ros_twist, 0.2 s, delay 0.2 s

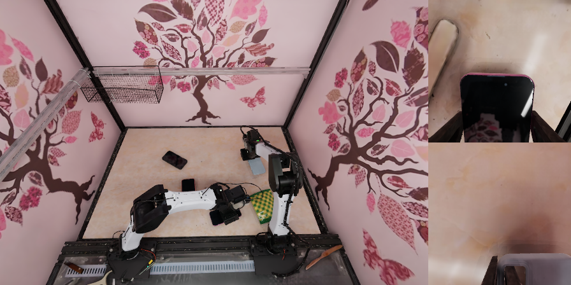R 470 -257 33, 41 7 -91, 18 -98 1, 6. L 143 -126 33, 7 -25 -97, -95 -31 1, 70. Camera -127 -41 893, 64 -2 -77, -3 -100 0

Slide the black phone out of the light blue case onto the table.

right_twist: {linear: {x: 0.003, y: 0.000, z: -0.005}, angular: {x: 0.00, y: 0.00, z: 0.00}}
right_gripper: {position: 0.000}
left_twist: {linear: {x: 0.000, y: -0.001, z: -0.004}, angular: {x: -0.01, y: -0.03, z: 0.00}}
left_gripper: {position: 0.058}
